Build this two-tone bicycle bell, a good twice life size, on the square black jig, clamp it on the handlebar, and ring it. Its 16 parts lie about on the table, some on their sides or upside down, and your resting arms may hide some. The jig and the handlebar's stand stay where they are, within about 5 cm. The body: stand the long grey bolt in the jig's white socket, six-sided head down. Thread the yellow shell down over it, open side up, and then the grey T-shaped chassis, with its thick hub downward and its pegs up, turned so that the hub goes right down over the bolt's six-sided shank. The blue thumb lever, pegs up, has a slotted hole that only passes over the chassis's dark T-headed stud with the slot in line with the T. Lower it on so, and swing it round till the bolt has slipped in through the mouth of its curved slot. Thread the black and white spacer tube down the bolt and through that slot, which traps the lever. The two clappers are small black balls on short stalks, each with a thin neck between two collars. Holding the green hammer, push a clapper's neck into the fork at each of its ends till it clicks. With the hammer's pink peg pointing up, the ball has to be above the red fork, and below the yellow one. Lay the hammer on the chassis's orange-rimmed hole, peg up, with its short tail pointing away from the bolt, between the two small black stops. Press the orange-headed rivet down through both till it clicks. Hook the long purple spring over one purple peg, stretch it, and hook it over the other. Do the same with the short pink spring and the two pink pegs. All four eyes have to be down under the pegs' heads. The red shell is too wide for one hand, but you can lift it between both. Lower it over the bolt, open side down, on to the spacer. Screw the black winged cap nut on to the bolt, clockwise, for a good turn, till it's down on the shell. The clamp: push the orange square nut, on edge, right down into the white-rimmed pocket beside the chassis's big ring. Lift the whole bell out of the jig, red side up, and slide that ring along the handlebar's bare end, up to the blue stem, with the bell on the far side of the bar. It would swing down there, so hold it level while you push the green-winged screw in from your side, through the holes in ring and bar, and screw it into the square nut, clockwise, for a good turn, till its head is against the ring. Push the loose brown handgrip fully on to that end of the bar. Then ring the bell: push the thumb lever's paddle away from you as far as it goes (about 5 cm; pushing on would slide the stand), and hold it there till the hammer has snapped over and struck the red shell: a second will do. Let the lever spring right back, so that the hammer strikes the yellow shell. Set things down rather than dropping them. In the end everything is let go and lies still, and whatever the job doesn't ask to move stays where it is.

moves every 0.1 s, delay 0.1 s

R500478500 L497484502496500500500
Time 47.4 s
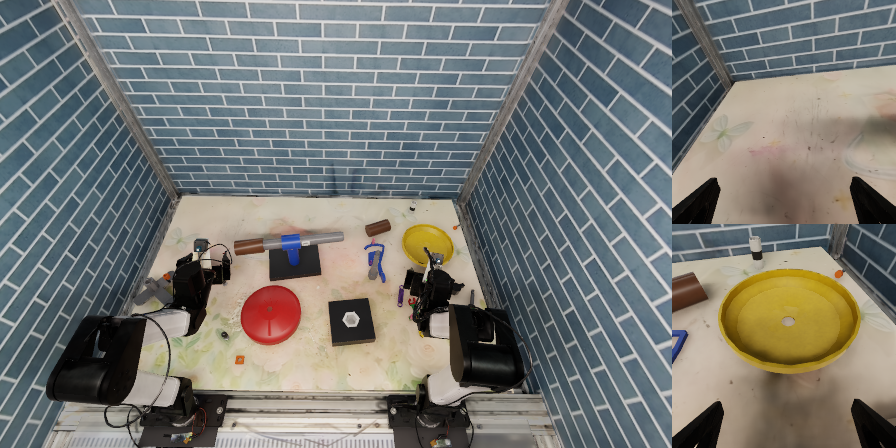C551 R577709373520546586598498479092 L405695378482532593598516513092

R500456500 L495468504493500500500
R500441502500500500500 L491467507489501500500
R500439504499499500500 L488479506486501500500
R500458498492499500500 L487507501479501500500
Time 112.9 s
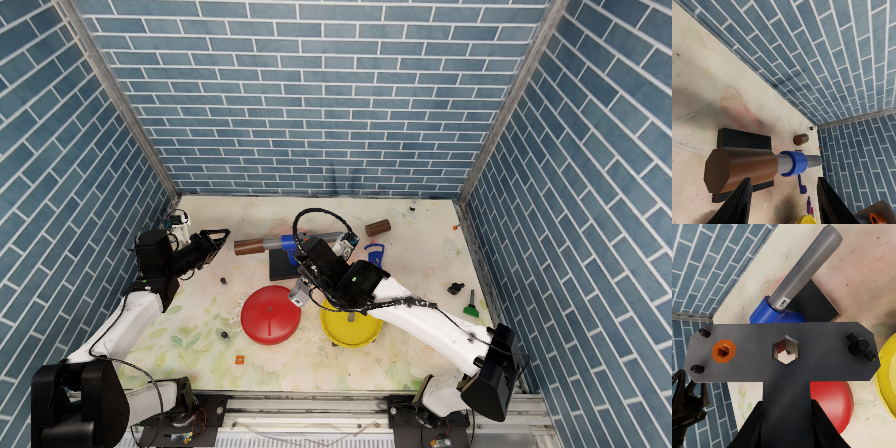C551 R490662350472570566573560467032 L427669377551530580552415499045

R542501470503506469490 L497492499505498503500
R543507471502507468490 L498494499504498502500
R543509472502508467490 L499498499
R540509475503507469490
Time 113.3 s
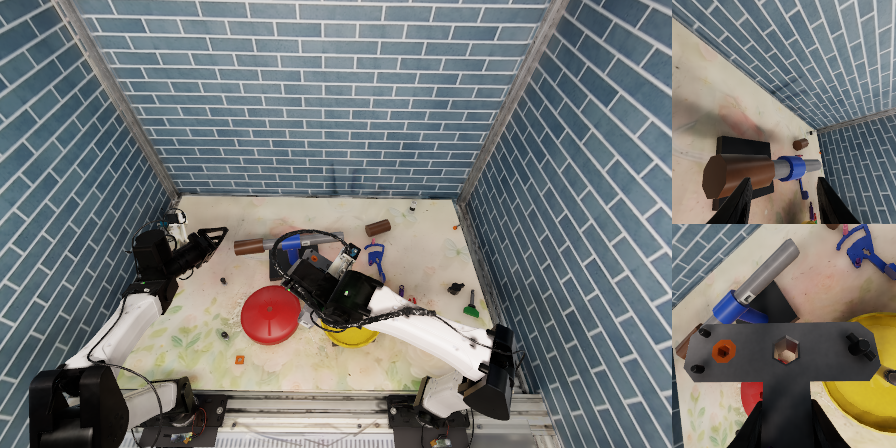C551 R497665339492575565586539466032 L426666377549528583554416496045

R538508478503507471490
R536504482504506475490
R531498490505506481490
R528496493505505484490
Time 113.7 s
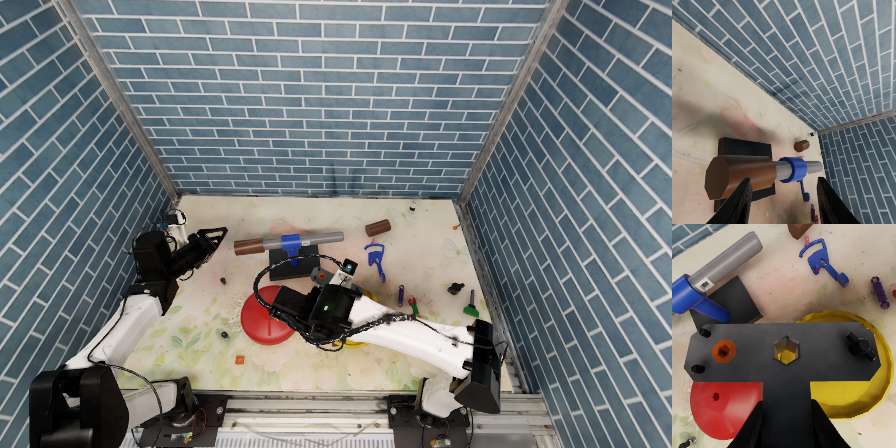C551 R502670331510576564591518464032 L426667377548527583555416496045

R526495494505504485490
R523497493505503484490
R522497493504502484490
R522497495504502485490
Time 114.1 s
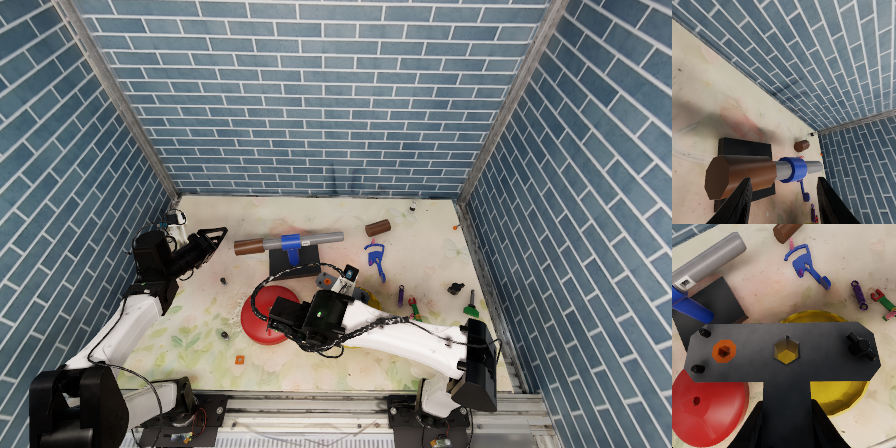C551 R505671328517575563591511461032 L426667377548527583555416496045

R522496496505501485490
R522495495505501485490
R522496495505501485490
R521496498505501486490
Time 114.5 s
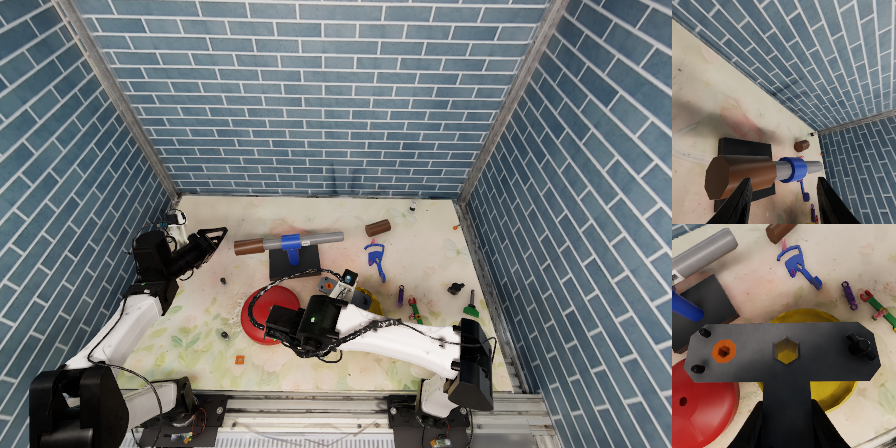C551 R506672326522575563592507460032 L426667377548527583555416496045

R520495500505501487490
R519493502505500488490
R518493502504500489490
R518493502504499489490
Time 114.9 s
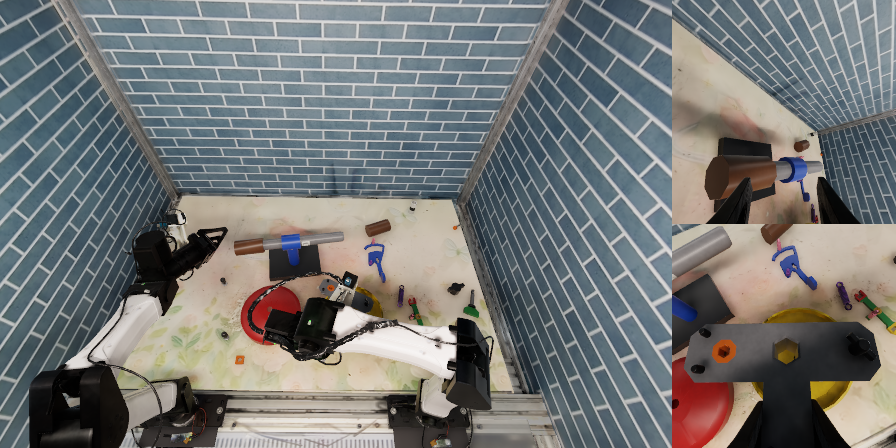C551 R507673325524574563591505459032 L426667377548527583555416496045

R517493502504499489490
R516493501504499490490
R513494500503500492490
R512495500502500493490
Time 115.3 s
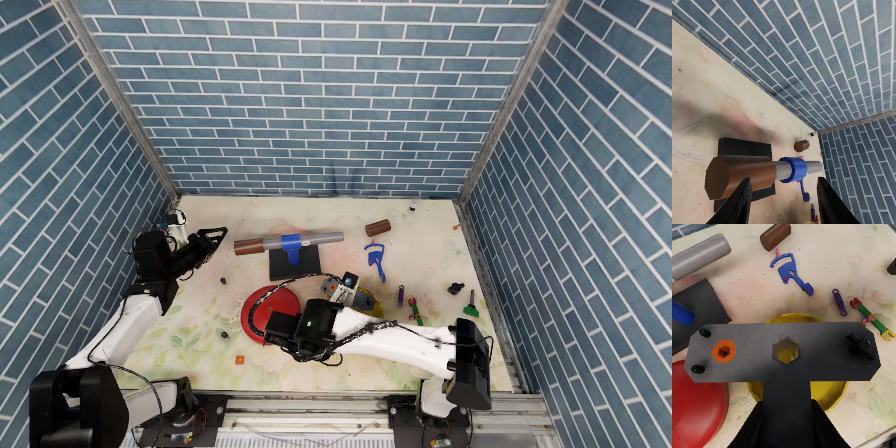C551 R508672326527571565592502460032 L426667377548527583555416496045

R509497500501500495490
R504499500
hold
hold
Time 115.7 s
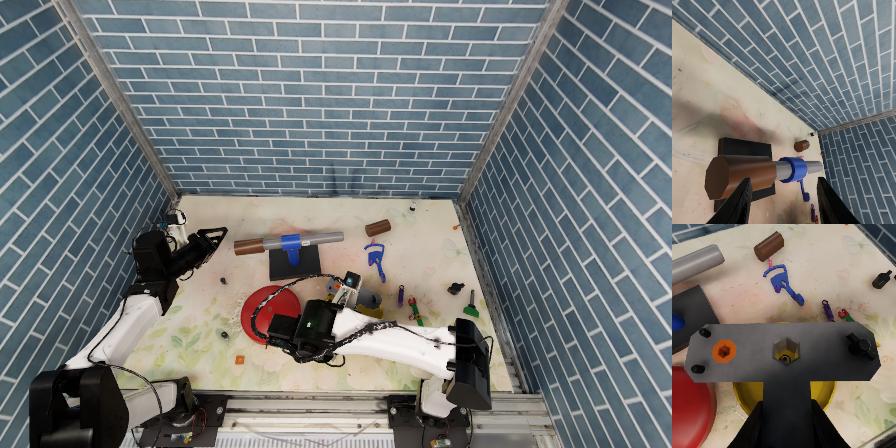C551 R511671326531568566592497460032 L426667377548527583555416496045

hold
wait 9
R499503500
R500505500498501501490
R500507501
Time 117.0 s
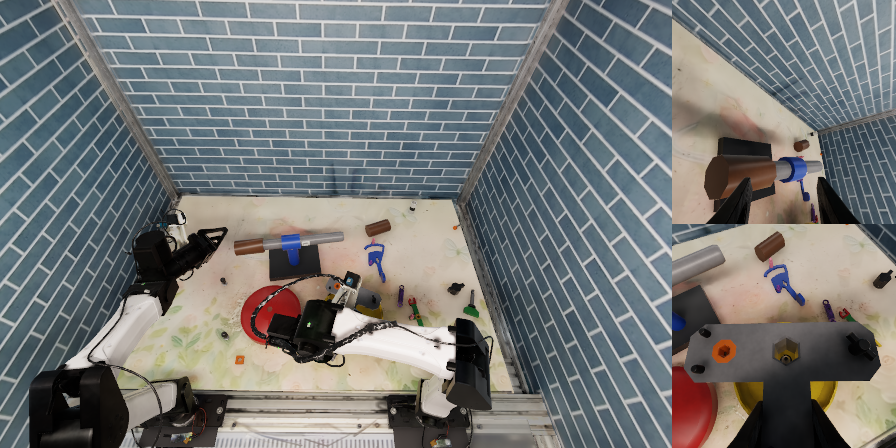C551 R511671326530569566592498460032 L426667377549527583555416496045

R501508501497501501490
R501507500497500501490
R501505500
R501503500
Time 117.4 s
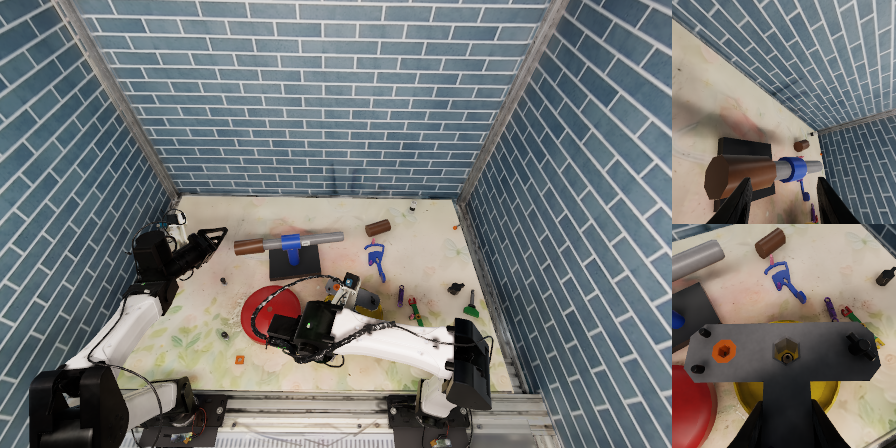C551 R511673326530569566592498461032 L426667377549527583555416496045

hold
R502501499
R502501499
R502500499
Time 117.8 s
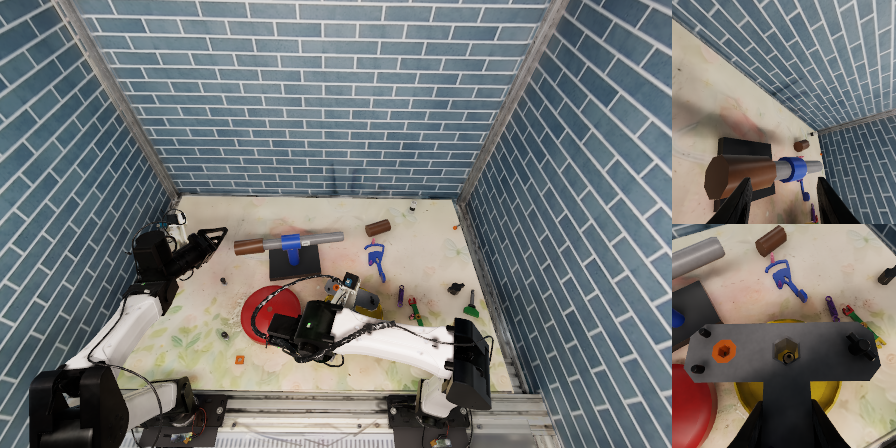C551 R510673326530570565592498461032 L426667377549527583555416496045

hold
hold
hold
hold
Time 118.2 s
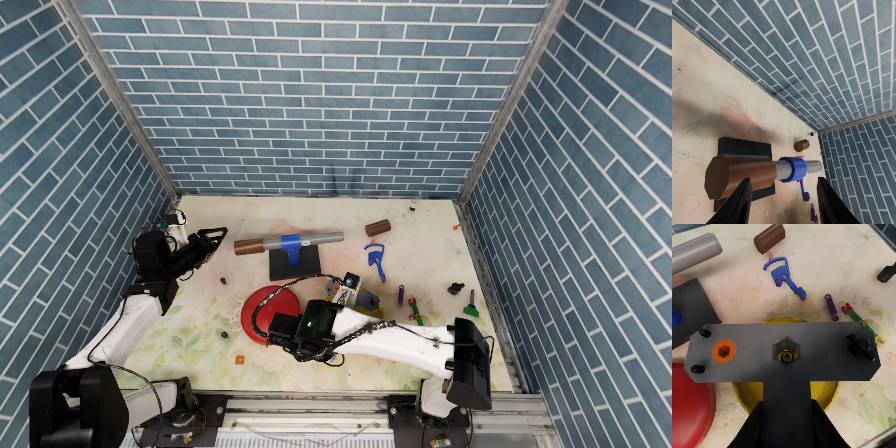C551 R511674326530571564592498460032 L426667377549528583555416496045

hold
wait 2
R501500501
R502500501
R502500501
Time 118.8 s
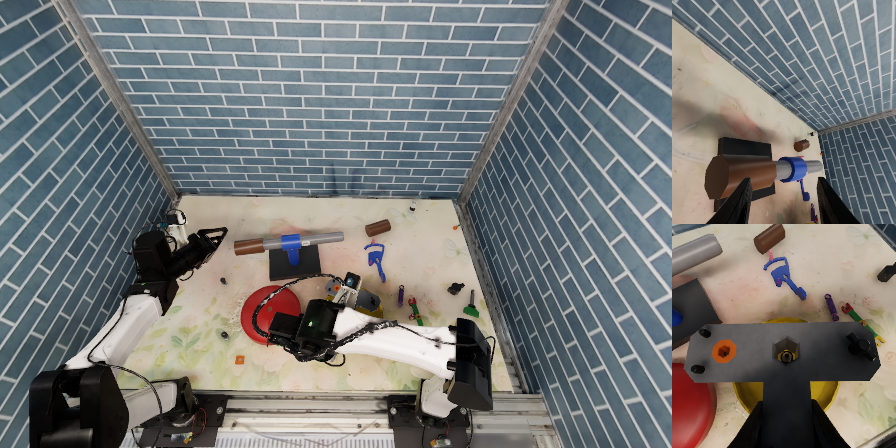C551 R511673326530571564592498460032 L426667377549528583555416496045

hold
hold
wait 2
R500503501
R500506500500500501490
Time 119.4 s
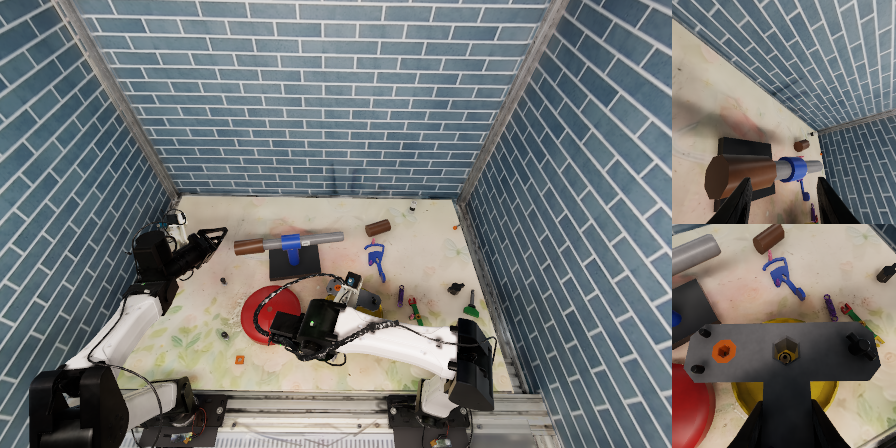C551 R511673326529571564592498460032 L426667377549528583555416496045

R500508500
R499508500
R498506501
R498507500
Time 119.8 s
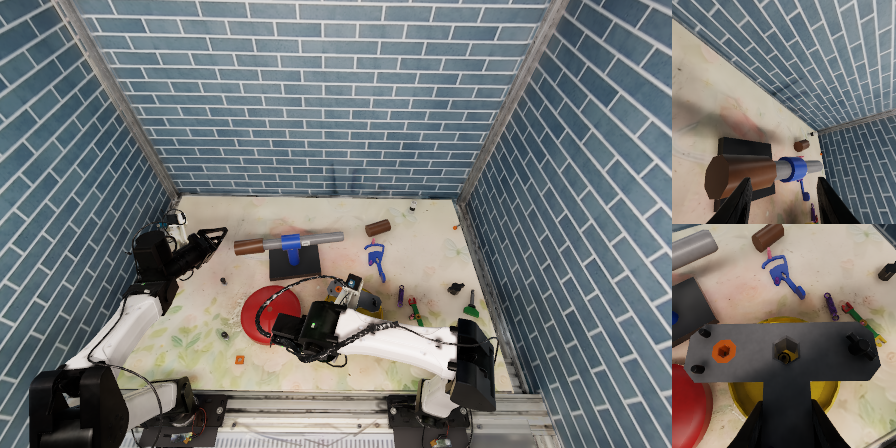C551 R512676326529571564592498460032 L426667377549528583555416496045

R498508500
R499507500
R499508500
R499509500
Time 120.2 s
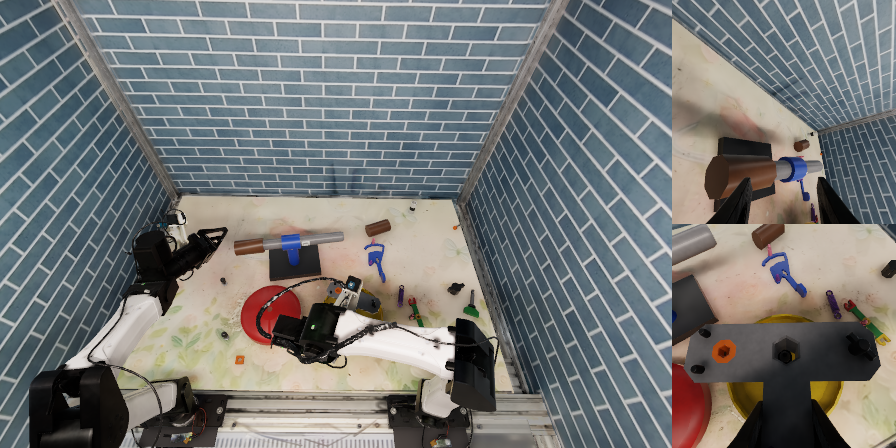C551 R512678326529571565592499460032 L426667377549528583555416496045

R499507500
R499507500
R499508500
R499508499
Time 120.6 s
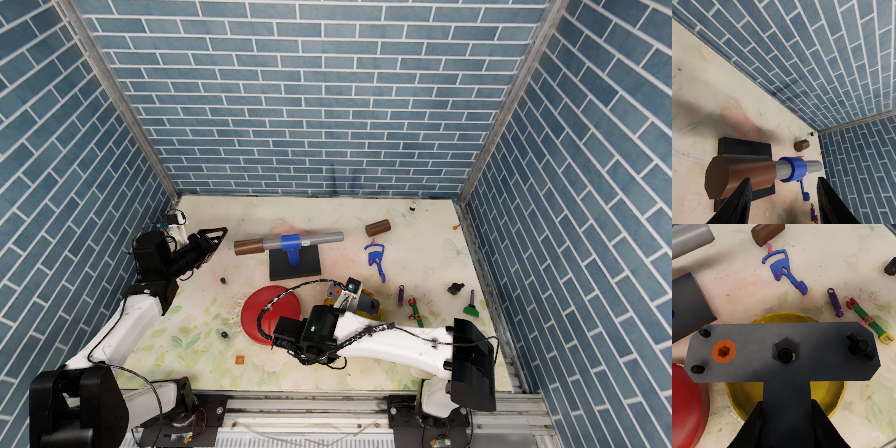C551 R512680326529571565592499460032 L426667377549528583555416496045

R499505499
R499502500
hold
hold
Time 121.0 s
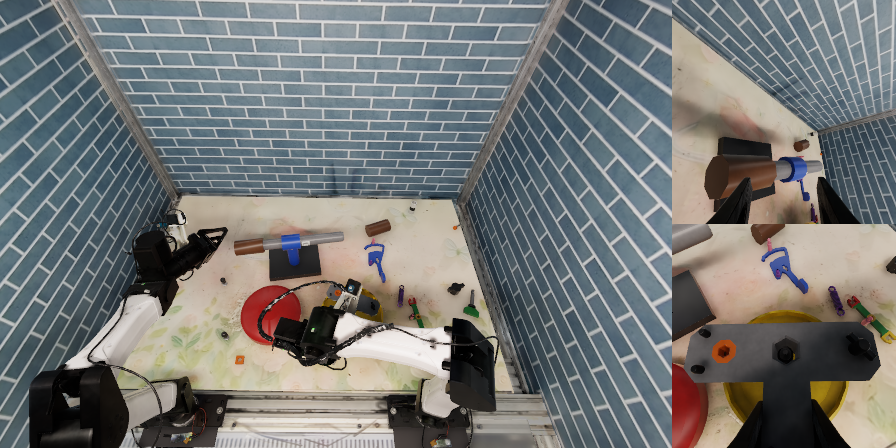C551 R512681326529571565592499460032 L426667377549528583555416496045

hold
R500509499
R500516499
R500519499
R499514500
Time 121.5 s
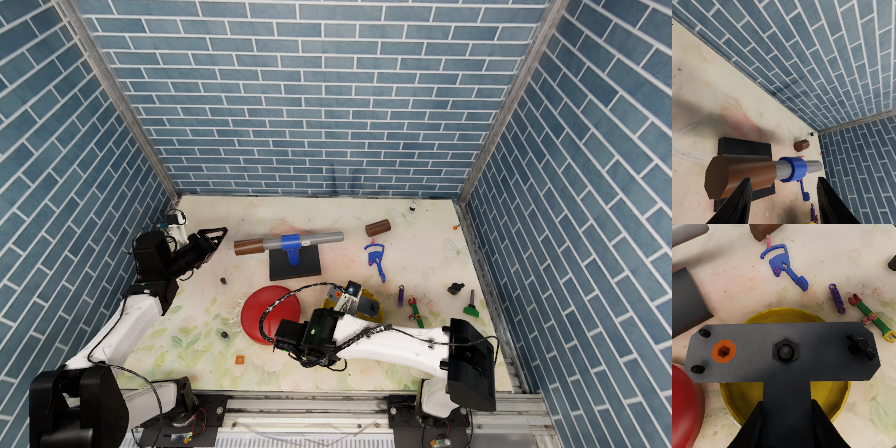C551 R512684326529571565592499460032 L426667377549528583555416496045

R499512500
R499511500
R499512500
R499512500
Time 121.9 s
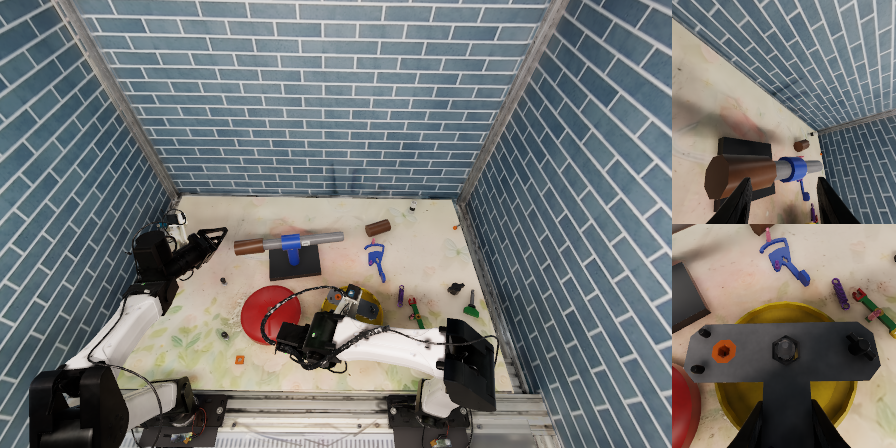C551 R512687326528571565592500460032 L426667377549528583555416496045

R499512500
R499513500
R499512500
R499509500
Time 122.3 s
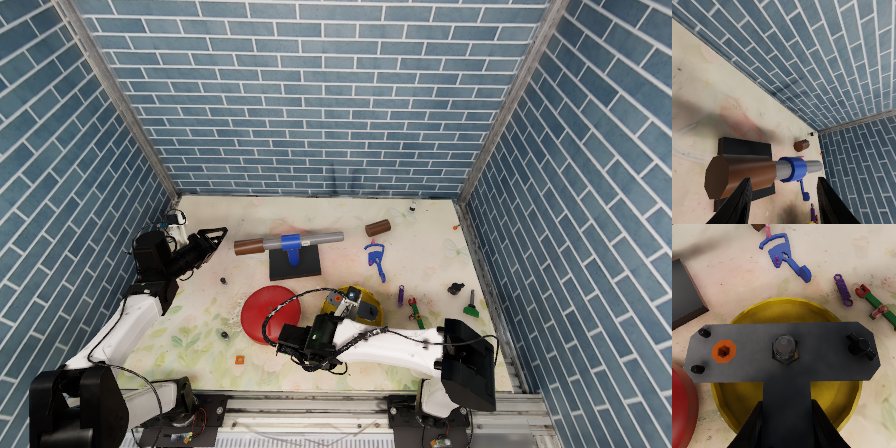C551 R512690326527571565592501460032 L426667377549528583555416496045

R499507500
R499506500
R500505500
R500505500
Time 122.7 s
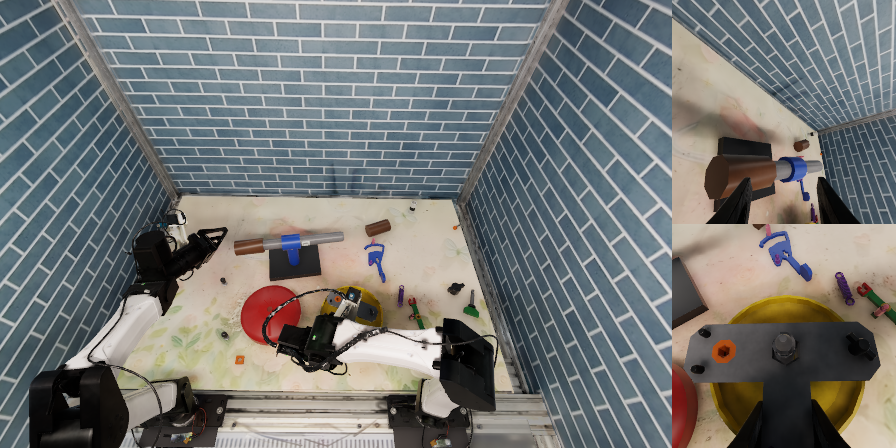C551 R512691326527571565592501460032 L426667377549528583555416496045

R500504500
R500503500
hold
hold
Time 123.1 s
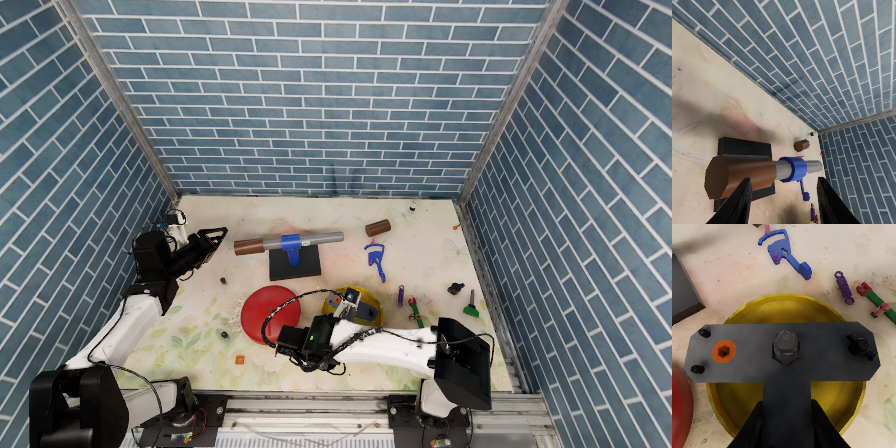C551 R512692326529571564592499460032 L426667377549528583555416496045

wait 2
R501503500498497500509
R502507499497494501500
R500508500496501502500
R497505501496508503500
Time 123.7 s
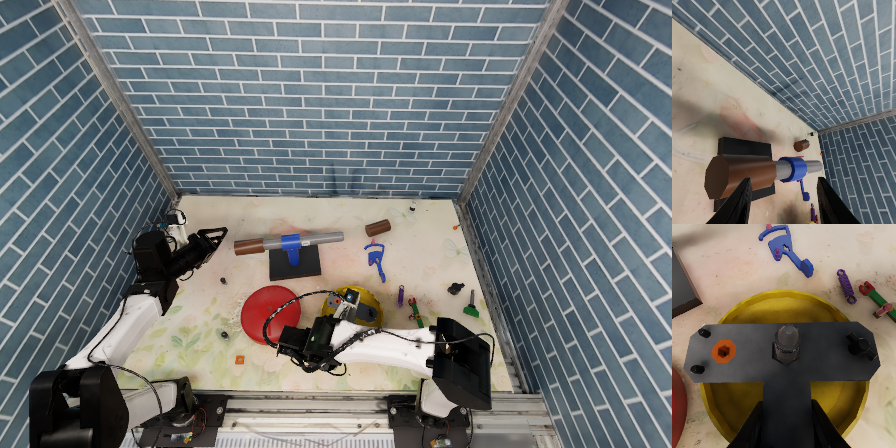C551 R512694326528571564593498462032 L426667377549528583555416496045

R499505499496506502500
R500507498497501501500
R502508497
R502511497
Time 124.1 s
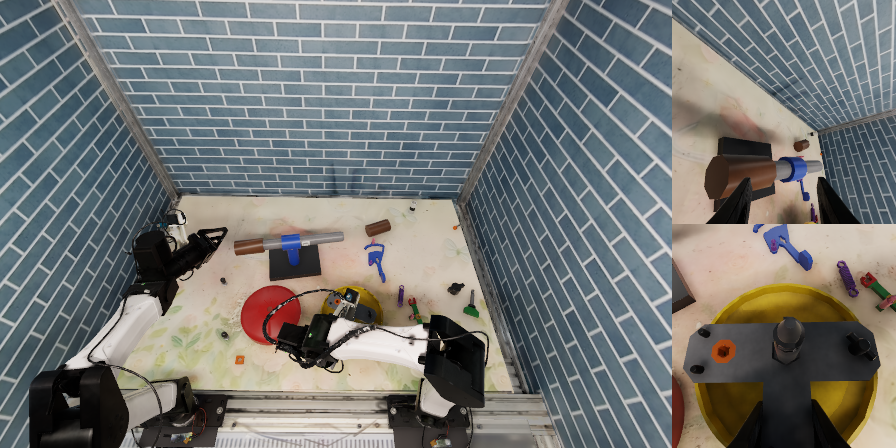C551 R511697327529573561591498459032 L426667377549528583555416496045

R501510498
R501506498
R501506498
R501507498
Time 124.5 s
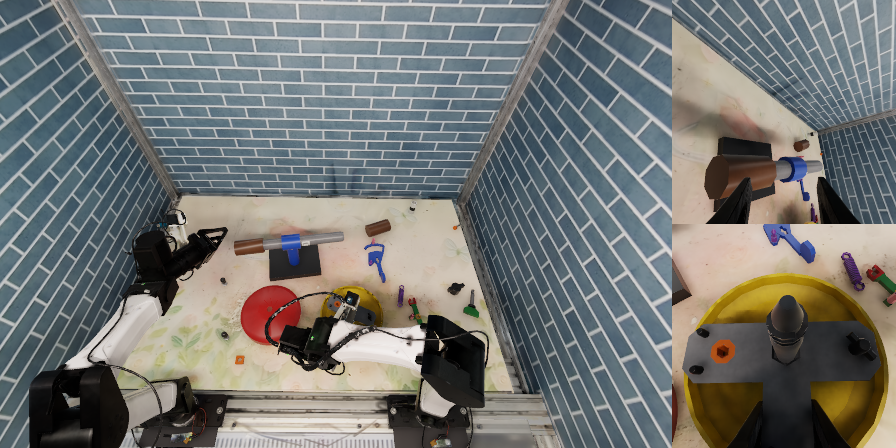C551 R511700327528574561591498460032 L426667377549528583555416496045

R501508498
R501509498
R501508498
R501506499
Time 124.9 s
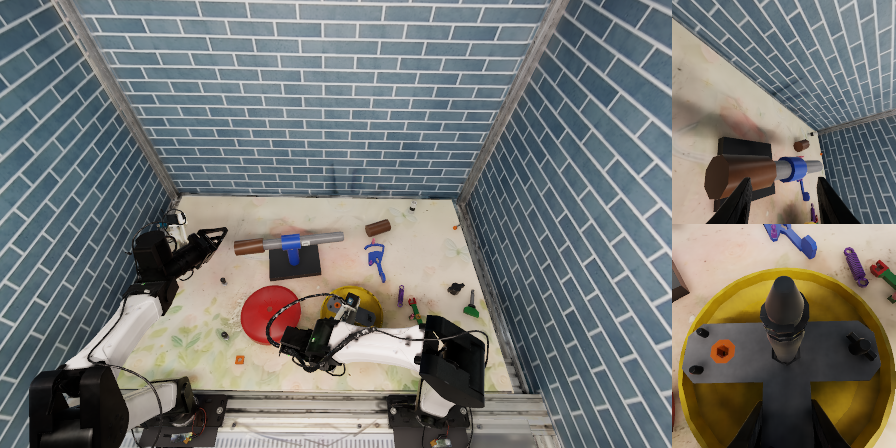C551 R511702327528574562592499460032 L426667377549528583555416496045

R501504499
R501503499
R501502499
R501502499
R501502499
R501502499
R501501498
R501501498
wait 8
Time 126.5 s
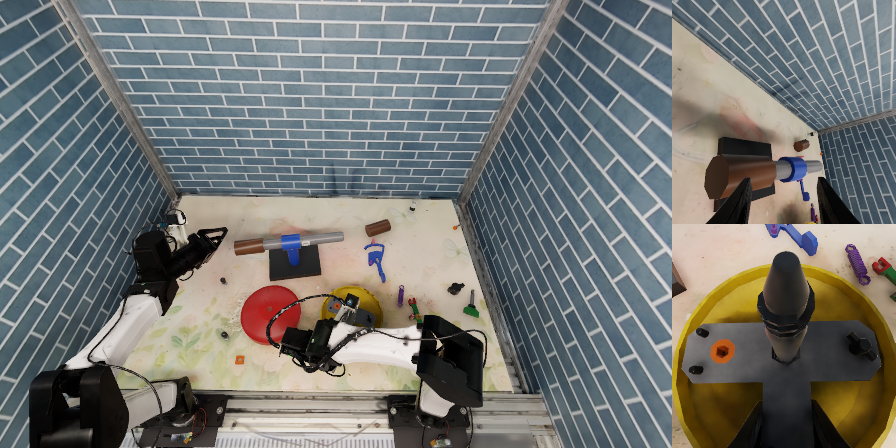C551 R511703327528574561592499460032 L426667377549528583555416496045

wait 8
R501500500500500500490
R499500500
R499500500500500500514
R499500500500500500514
R499499501501500501510
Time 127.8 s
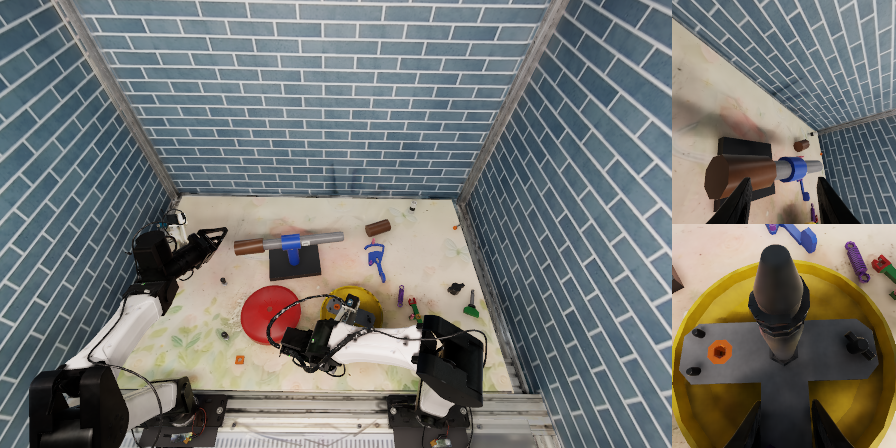C551 R512703326528575560592497460039 L426667377549528583555416496045

R495497504503500502500
R495497505503500502500
R495497505503500502500
R495497505503500502500
R495497504503500502500
R495497504503500502500
R495497504503500502500
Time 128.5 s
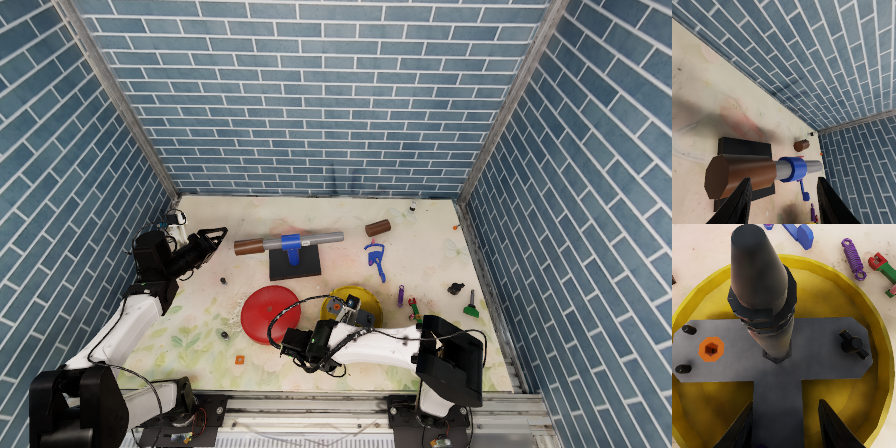C551 R512704326529575559591497460044 L426667377549528583555416496045

R496497504
R497497503
R498498502
R498498501
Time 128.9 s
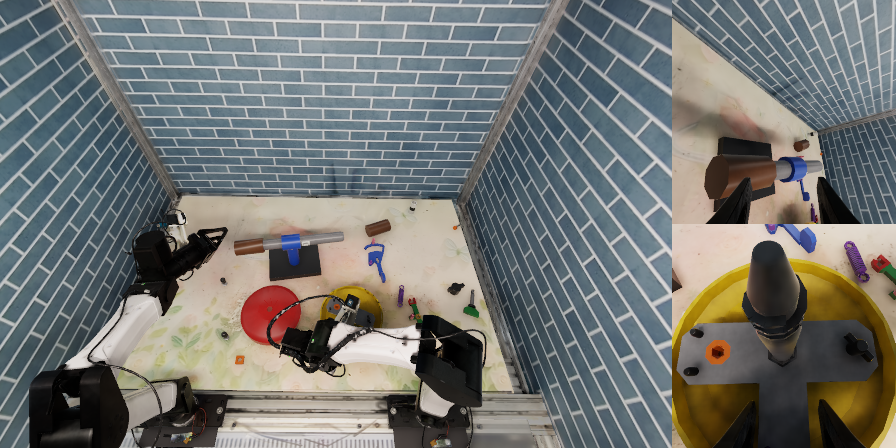C551 R512703326528574561592498460044 L426667377549528583555416496045

R499499500
R499499500
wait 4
R497488492
R494477485
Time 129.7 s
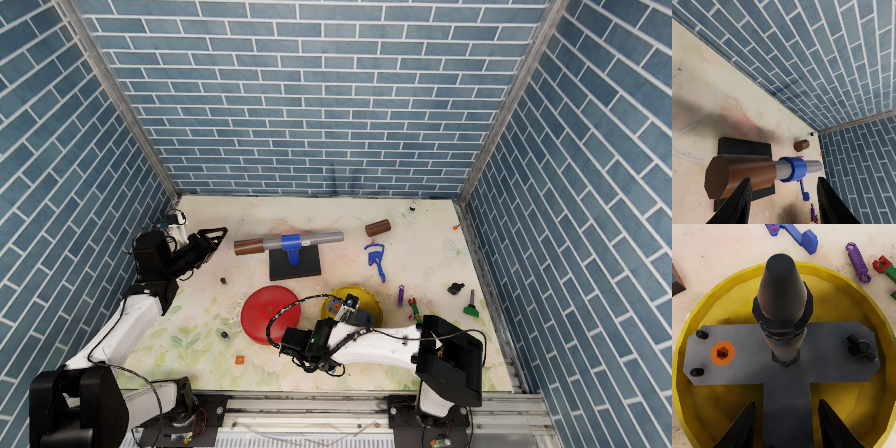C551 R511703327528574561591500459044 L426667377549528583555416496045

R493467480
R497465475
R510461486493500493500
R520458498487500490500
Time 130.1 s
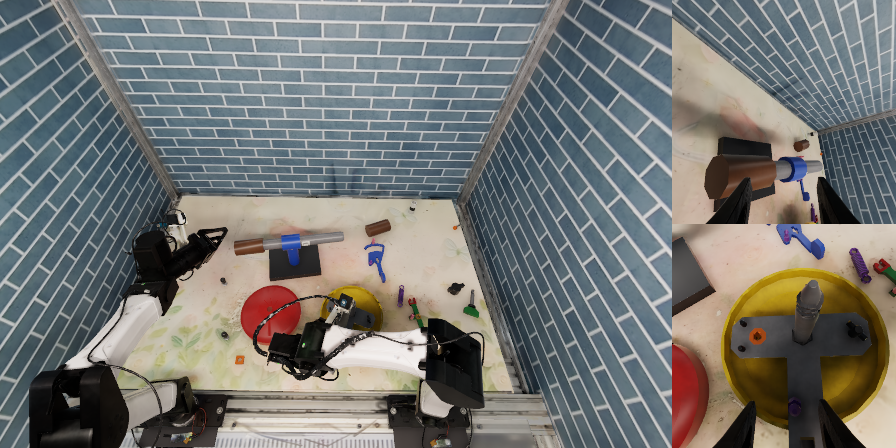C551 R505691322524574563592503461044 L426667377549528583555416496045

R529457512481498487500
R537458521476496485500
R539469522473492487500
R536479520472488490500
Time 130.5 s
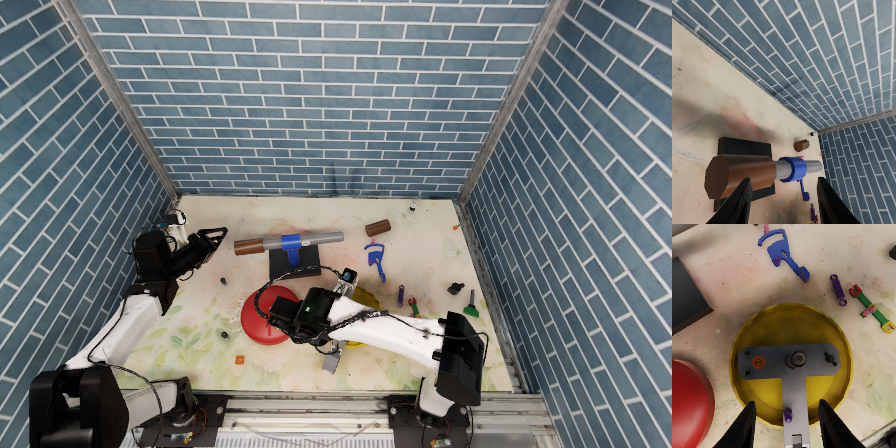C551 R512677332532580551590492457044 L426667377549528583555416496045

R529489512475487493500
R524496513475485496495
R521501517474484499495
R515504513477485501500
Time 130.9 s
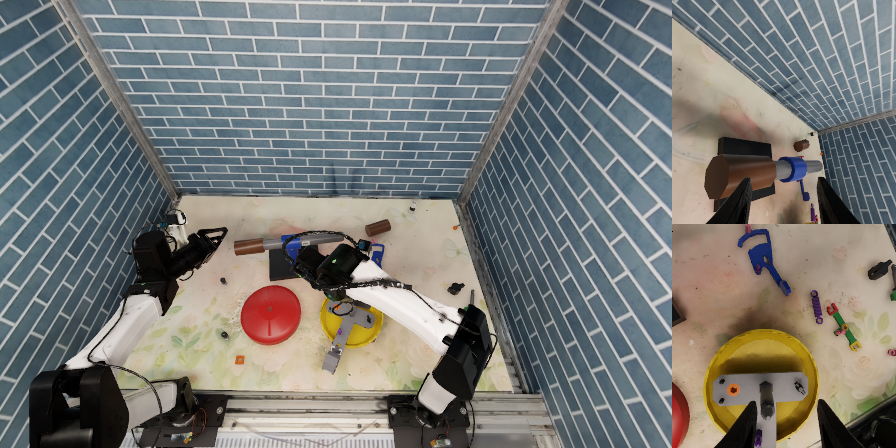C551 R521673341533587538591481464041 L426667377549528583555416496045

R514511516476485501500
R512517517475483502500
R506515512479485502500
R508519514481485505500
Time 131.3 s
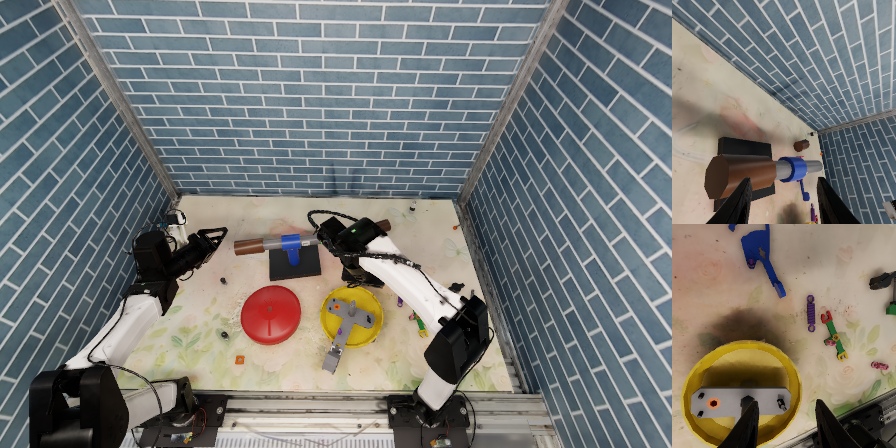C551 R528675349531592523594475476040 L426667377549528583555416496045

R508521515483484507500
R508523519484485510500
R508528524486486511500
R504531525489485513500
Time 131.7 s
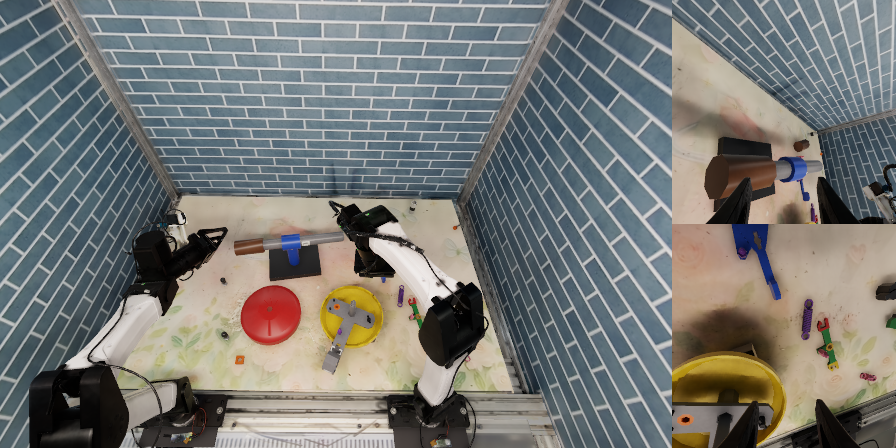C551 R536682357527596508596474489040 L426667377549528583555416496045

R501533526491484515500
R497525517493487513500
R497531514494487512495
R497536513495488512495
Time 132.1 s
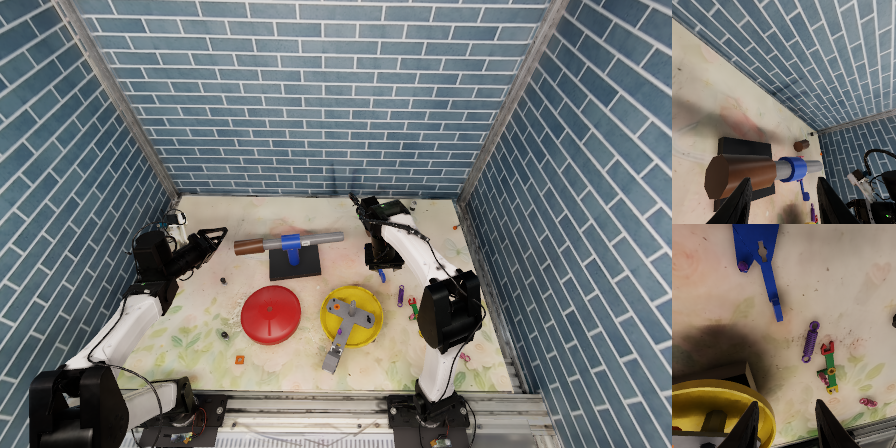C551 R540689364519598505598482498039 L426667377549528583555416496045

R498541515495488512500
R497534513496491511500
R496530513498491511500
R494525510499492510500
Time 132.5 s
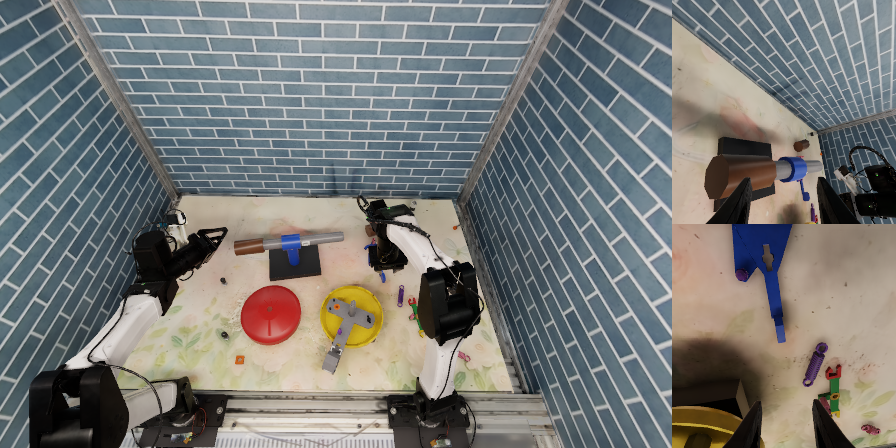C551 R543698368513599502599487506035 L426667377549528583555416496045

R494525508498492510500
R494524507497493509500
R495522505497494508500
R494518503498495508500
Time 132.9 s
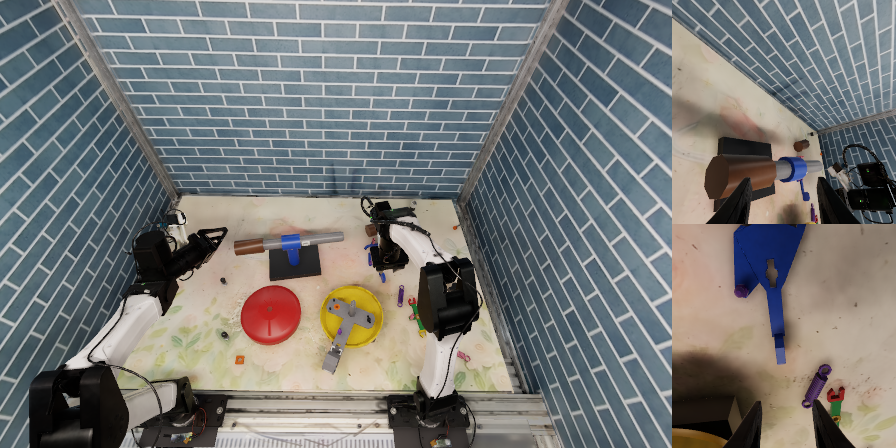C551 R544704371509600503599491510035 L426667377549528583555416496045

R493516501498495508500
R493515500498495508500
R494516500497496507500
R494517500497496507500
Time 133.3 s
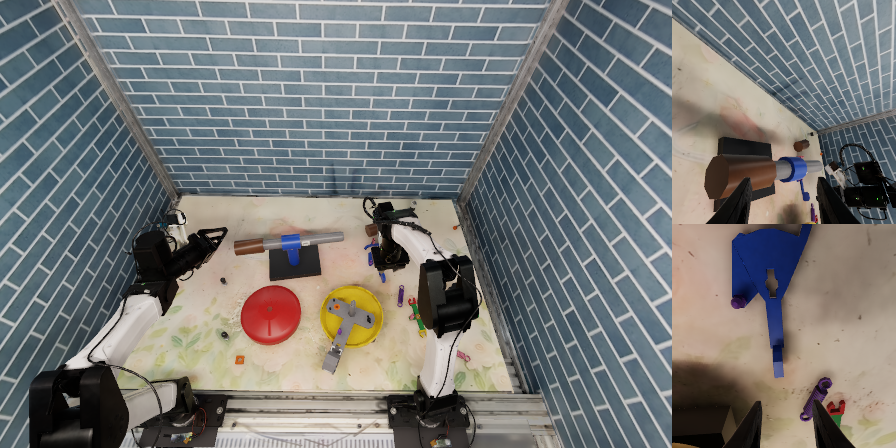C551 R545706373506600503599494513035 L426667377549528583555416496045

R493514499497497506500
R493511497497497506500
R492509496498497506500
R492508496498497506500
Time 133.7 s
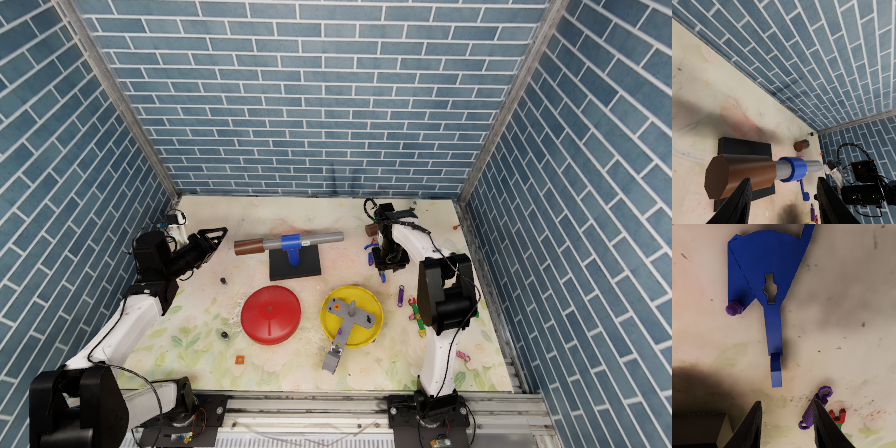C551 R545708374505600503599494514035 L426667377549528583555416496045

R493508496497498506500
R493507496497498506500
R494506496498498505500
R495505496498499503500
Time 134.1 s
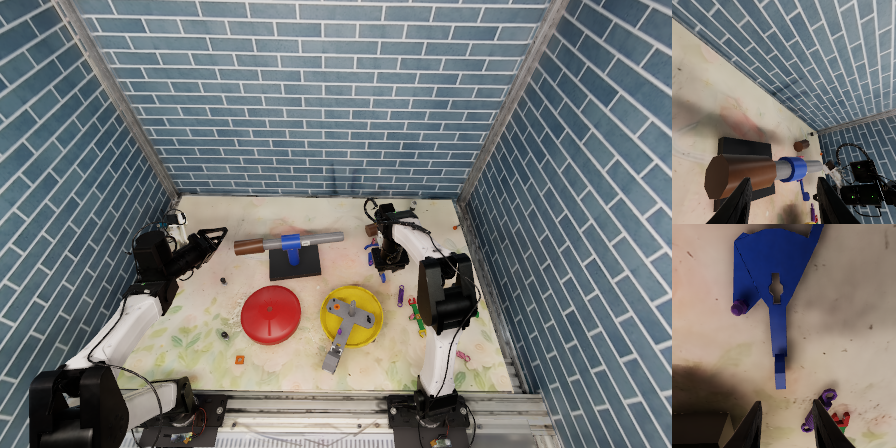C551 R544709373502600502599498515035 L426667377549528583555416496045

R496503498
R498500500
hold
hold
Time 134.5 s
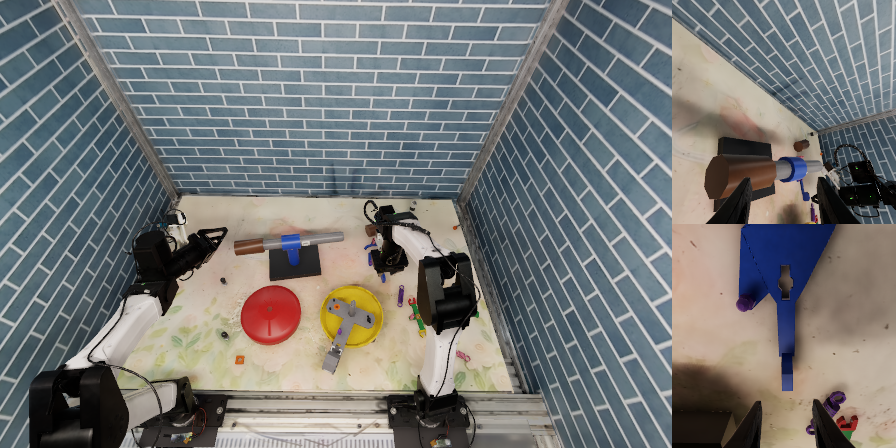C551 R543710373500600500599500516035 L426667377549528583555416496045

hold
R500512502
R501526502
R501529501
R501526500
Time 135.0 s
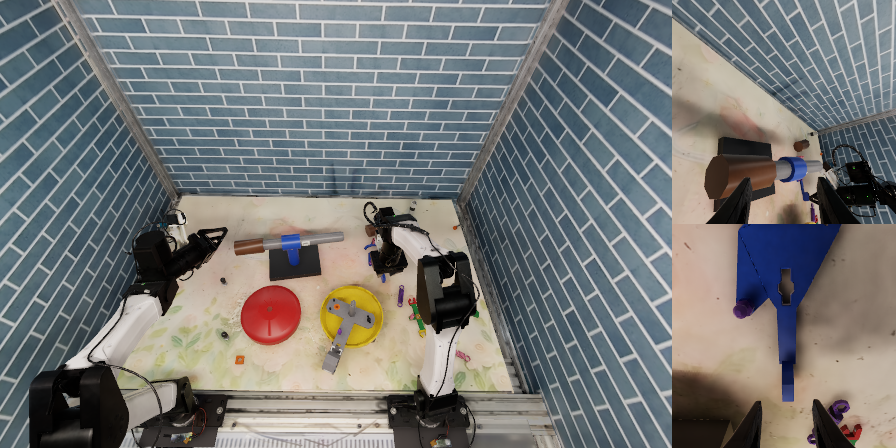C551 R543714373500600500599500516035 L426667377549528583555416496045

R500516504
R500511505
R500508503
R500506500
